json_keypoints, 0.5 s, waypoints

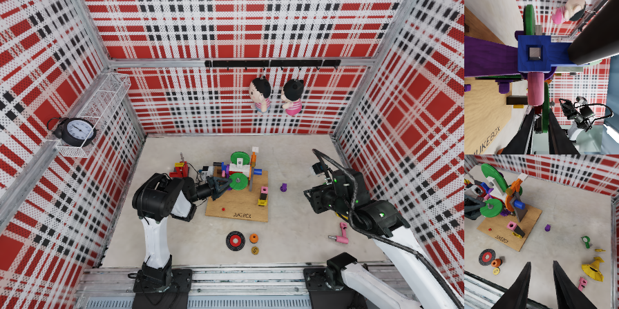R 227 -219 252, 67 24 -70, 33 -94 0, 35. L 343 67 134, 37 -93 1, -1 1 100, 21. Camera -126 56 880, 64 0 -77, -1 -100 0
{"right": {"points": [146.2, -247.6, 336.5, 217.5, -193.3, 252.1, 235.8, -245.0, 252.1]}, "left": {"points": [299.1, 178.9, 132.6, 343.3, 67.5, 153.8, 343.5, 67.2, 113.3]}}

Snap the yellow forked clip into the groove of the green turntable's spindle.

{"right": {"points": [175.0, -298.2, 297.6, 244.7, -247.8, 208.4, 260.0, -307.8, 207.9]}, "left": {"points": [284.2, 215.5, 137.0, 329.5, 104.1, 155.0, 327.3, 103.9, 115.0]}}
